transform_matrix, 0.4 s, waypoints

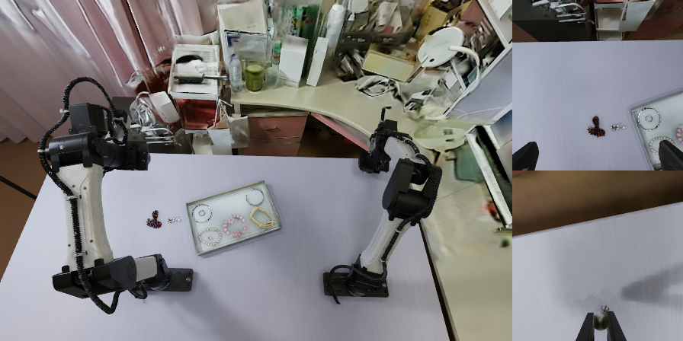R 413 -407 35, 12 -2 -99, -18 -98 0, 11. L 276 361 313, 47 2 -88, 1 -100 -2, 94. Camera -107 14 967, 48 0 -88, 3 -100 1
right matrix: 0.976 -0.180 0.120 0.413 -0.178 -0.984 -0.022 -0.407 0.122 0.000 -0.993 0.035; gripper: 0.011
left matrix: 0.884 0.006 0.467 0.276 -0.005 -1.000 0.022 0.361 0.467 -0.022 -0.884 0.313; gripper: 0.094

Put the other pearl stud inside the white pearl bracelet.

right matrix: 0.977 -0.173 0.127 0.409 -0.171 -0.985 -0.021 -0.406 0.128 -0.001 -0.992 0.073; gripper: 0.000
left matrix: 0.884 0.005 0.467 0.276 -0.006 -1.000 0.021 0.361 0.467 -0.022 -0.884 0.313
